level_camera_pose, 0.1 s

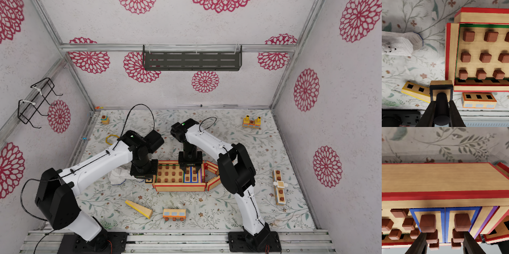R -11 797 399, 1 97 -24, 100 -1 0, 45. L -189 758 352, 0 100 1, 100 0 1, 17. Camera 890, -1 77 63, 100 1 0
R497699350501597476600499500045 L453689338500600501600500501017

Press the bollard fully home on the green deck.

R495700348499597476600499494000 L452690339499600501600501502000
